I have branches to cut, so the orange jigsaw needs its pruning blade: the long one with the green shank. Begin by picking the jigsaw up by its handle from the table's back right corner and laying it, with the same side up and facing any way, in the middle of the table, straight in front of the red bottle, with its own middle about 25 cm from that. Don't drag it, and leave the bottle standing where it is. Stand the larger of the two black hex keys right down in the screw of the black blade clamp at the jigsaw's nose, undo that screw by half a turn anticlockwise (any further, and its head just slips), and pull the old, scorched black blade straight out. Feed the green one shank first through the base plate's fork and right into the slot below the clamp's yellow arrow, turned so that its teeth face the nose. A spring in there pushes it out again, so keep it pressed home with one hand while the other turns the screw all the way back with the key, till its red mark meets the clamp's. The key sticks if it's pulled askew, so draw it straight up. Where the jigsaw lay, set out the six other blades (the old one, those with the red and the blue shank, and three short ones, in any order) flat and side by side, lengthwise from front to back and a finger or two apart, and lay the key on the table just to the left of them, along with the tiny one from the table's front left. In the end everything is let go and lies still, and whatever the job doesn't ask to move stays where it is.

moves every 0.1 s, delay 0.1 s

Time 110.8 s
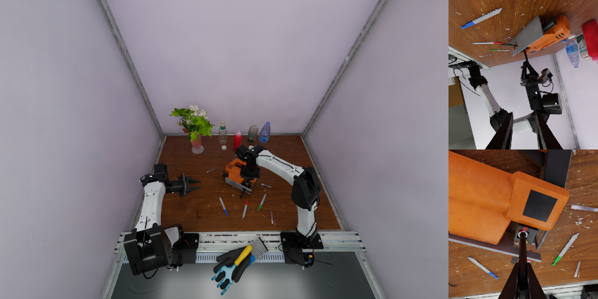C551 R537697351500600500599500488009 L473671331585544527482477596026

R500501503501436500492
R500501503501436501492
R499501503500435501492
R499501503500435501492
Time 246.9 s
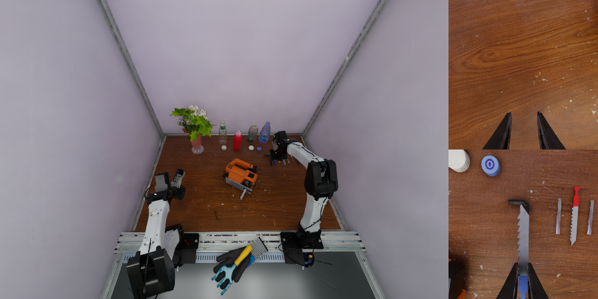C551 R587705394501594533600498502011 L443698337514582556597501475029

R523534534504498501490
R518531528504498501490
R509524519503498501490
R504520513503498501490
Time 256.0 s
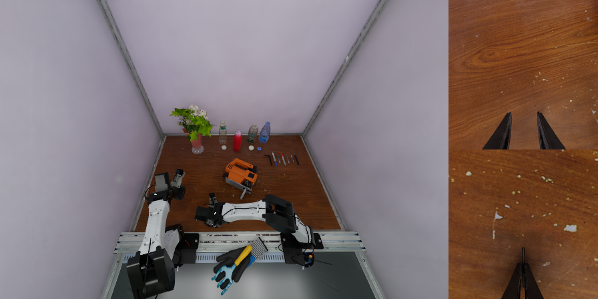C551 R490722310490594534596500527004 L443698337514582556597501475029

R503502499
R503502499
R503502499
R505493499499501498500
R508484498499501497500
R505474499499501498500
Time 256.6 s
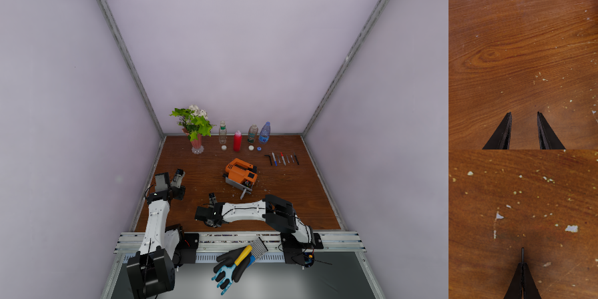C551 R490722310490594534596500528002 L443698337514582556597501475029

R502465499499501500500
R498466501
R493468502501501505500
R491470503502501506500
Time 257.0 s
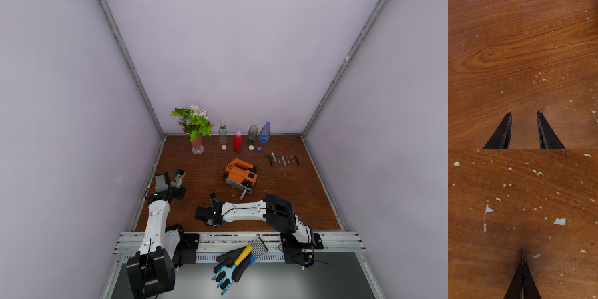C551 R494721309496595532596495528002 L443698337514582556597501475029

R489471504502501507500
R488471504502501507500
R487471504502501508500
R488474504502501507500
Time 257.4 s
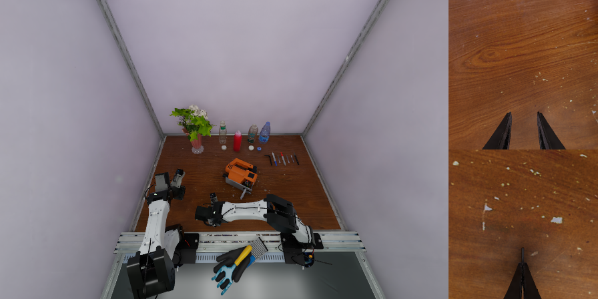C551 R493719309496595532596495528002 L443698337514582556597501475029

R493483503501501505500
R498495502
R502503501
R502504500
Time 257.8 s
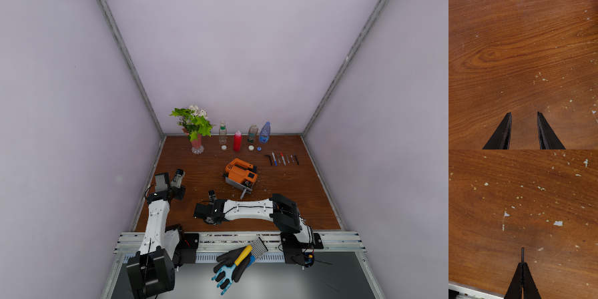C551 R490713309490594533596501528002 L443698337514582556597501475029

R502504500
R502504500
R502504500
R502504500
R502504500
R502504500
R502504500
R501503500
R500502500
hold
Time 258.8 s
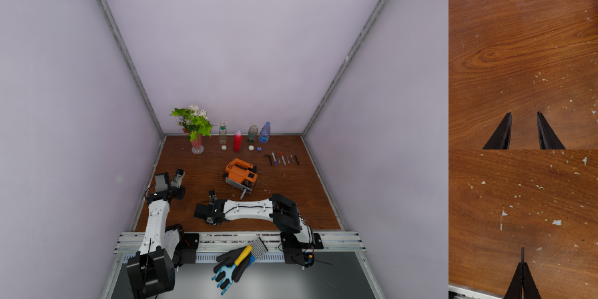C551 R491713309490594533596500528002 L443698337514582556597501475029

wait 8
R504498507500499499500
R507494513500499498500
R514483528
R521473541500500498500
R528462556500501499500
R532452563500501502500
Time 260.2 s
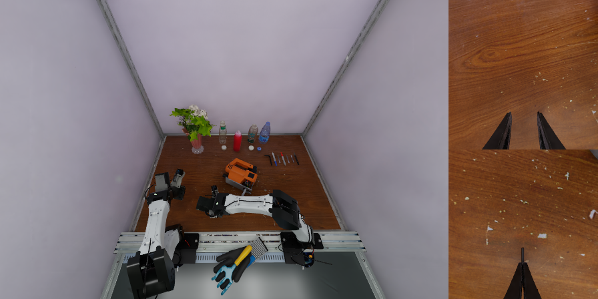C551 R496713319496594533597496525002 L443698337514582556597501475029

R534449567501500504500
R537453567501500505500
R542463565501499504500
R545471564500498504500
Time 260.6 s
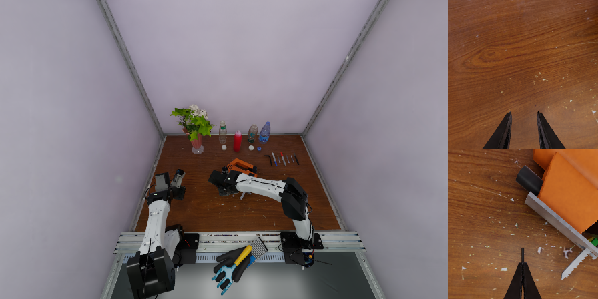C551 R509703342498594534599496517002 L443698337514582556597501475029

R548476562500498504500
R550479561501498504500
R551482559502498504500
R551483558503498505500
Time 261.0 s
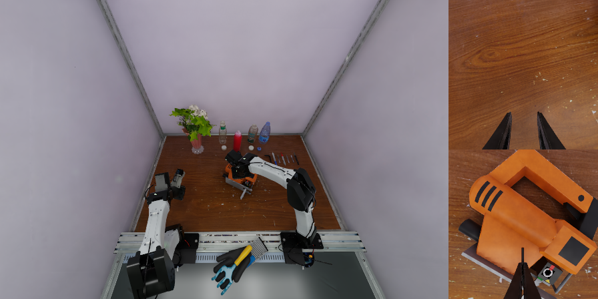C551 R529701364502595532599495510002 L443698337514582556597501475029

R552486558504498506500
R553489558504498506500
R550496556505497505500
R547504554505497505500
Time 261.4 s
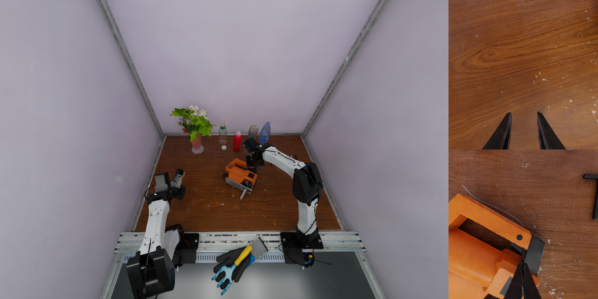C551 R551701381503595532600496503002 L443698337514582556597501475029

R543516547505496504500
R540522543505496504500
R535524538505496504500
R532527533504496503500
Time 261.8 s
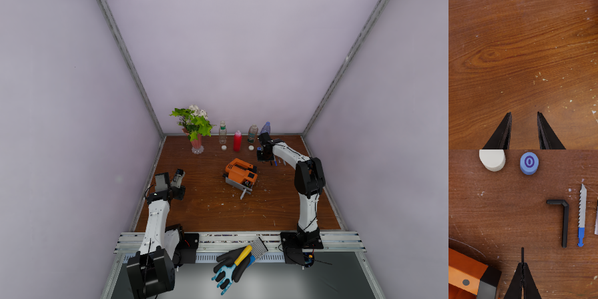C551 R569707395503594533600497499002 L443698337514582556597501475029

R523528524503496503500
R517527519503496503500
R507521512503496503500
R500516509503496503500
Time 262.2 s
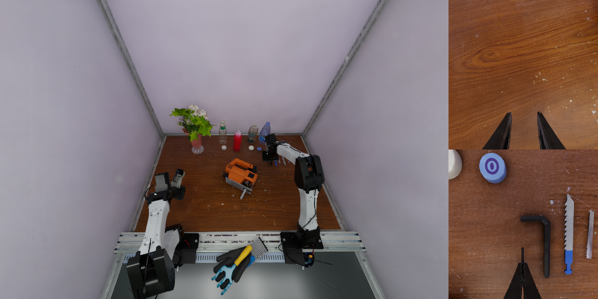C551 R579717401504594533600496498002 L443698337514582556597501475029

R496510506503497503500
R496506505502497503500
R496503505502497503500
R496502505502497503500
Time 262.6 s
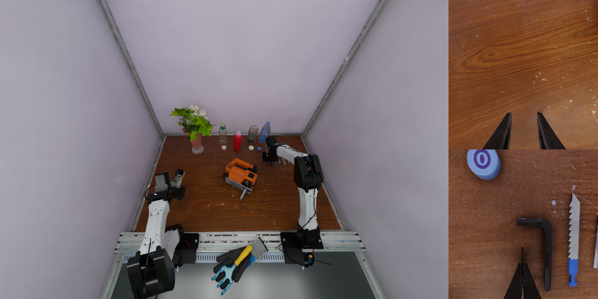C551 R579721401504594533600496499002 L443698337514582556597501475029

R496501504502497503500
R496501504502497503500
R496501503501497503500
R497500503501497503500
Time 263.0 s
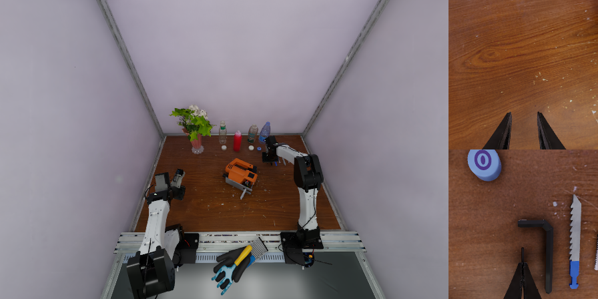C551 R579721402503594533600497499002 L443698337514582556597501475029

R498500503501498502500
R499500502
hold
hold
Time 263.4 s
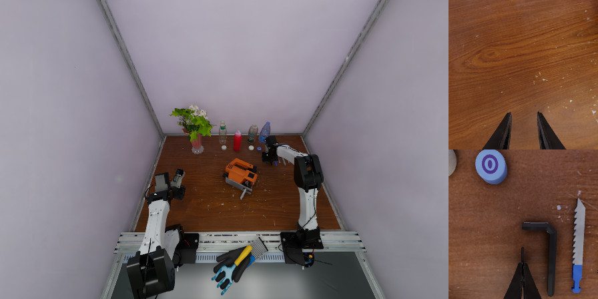C551 R578721402501594534600499501002 L443698337514582556597501475029

hold
hold
R501501500500500500514
R500501500500500500514
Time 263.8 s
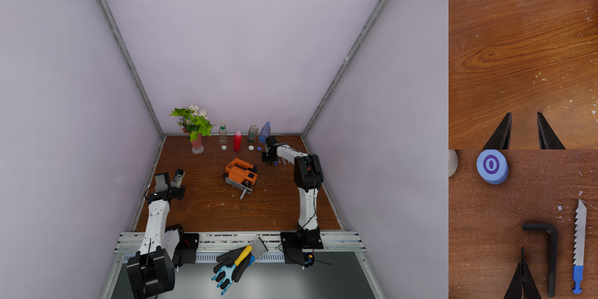C551 R578721402500594535600499501004 L443698337514582556597501475029

R500501500500500500509
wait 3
R500496498
R500492497499500500500
R500486497
R500479498
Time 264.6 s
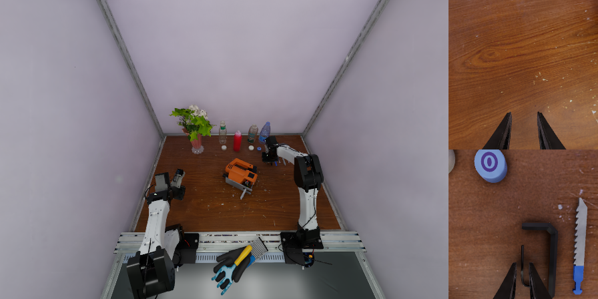C551 R578721402501594534600499501015 L443698337514582556597501475029

R501472499
R501466501503501500500
R506458495505502500511
R511450487507503500511
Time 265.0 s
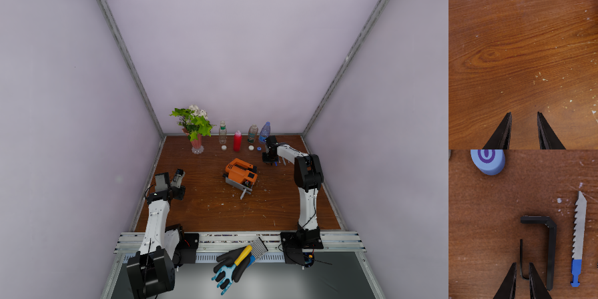C551 R579720400501595531600498501018 L443698337514582556597501475029

R519440474508504500515
R525436464508506500510
R526440462508506500510
R525446463507506500506
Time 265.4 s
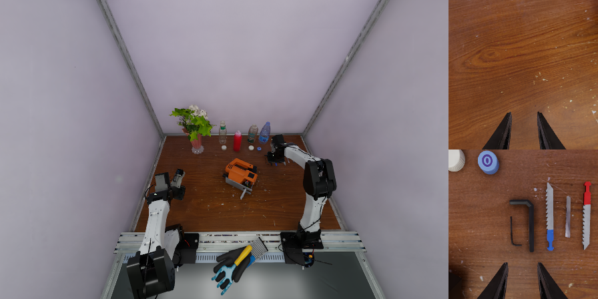C551 R584707392501593536600499498036 L443698337514582556597501475029

R519458472505505499500
R514469479504504499500
R507480487502502499500
R505487491
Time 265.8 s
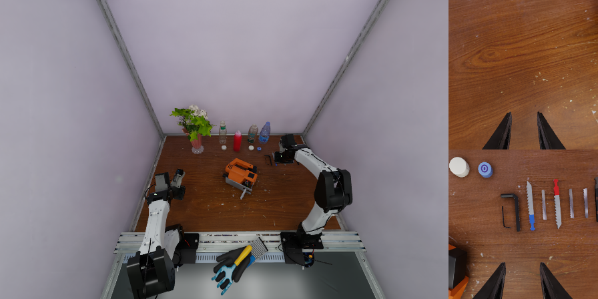C551 R590696384502591541600500494041 L443698337514582556597501475029

R504488495
R503488496
R503488496
R503487496
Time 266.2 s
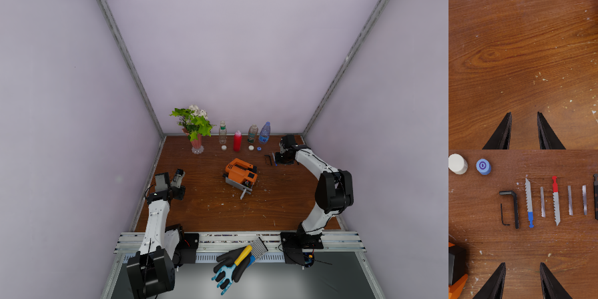C551 R590696383502591540600500494041 L443698337514582556597501475029

R503488497
R502491498
R502496499
hold
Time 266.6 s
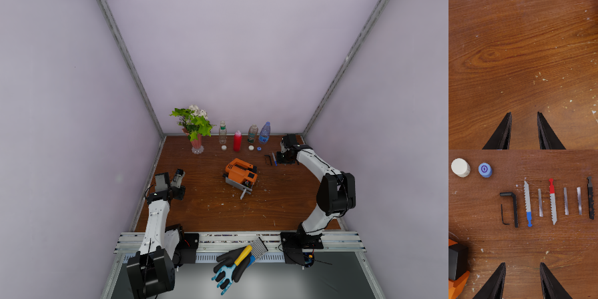C551 R591693383503591542600500493041 L443698337514582556597501475029

hold
hold
hold
hold
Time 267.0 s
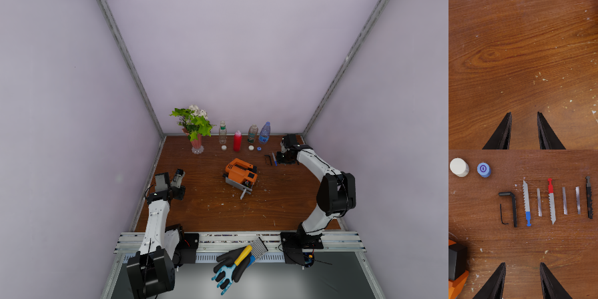C551 R591693382504591542600499493041 L443698337514582556597501475029

hold
hold
hold
hold
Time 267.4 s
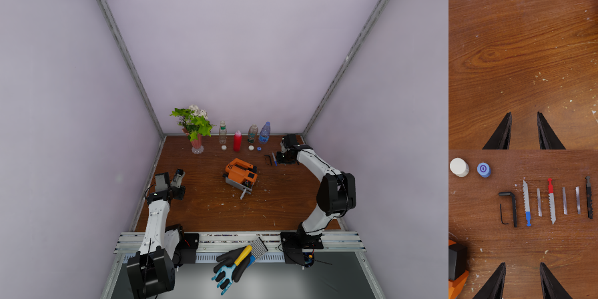C551 R591693382504591542600499493041 L443698337514582556597501475029

hold
hold
hold
hold
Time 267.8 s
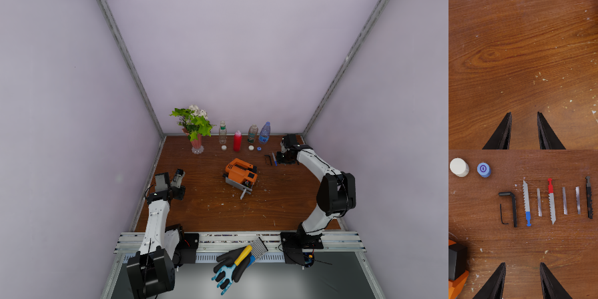C551 R591693382504591542600499493041 L443698337514582556597501475029

done
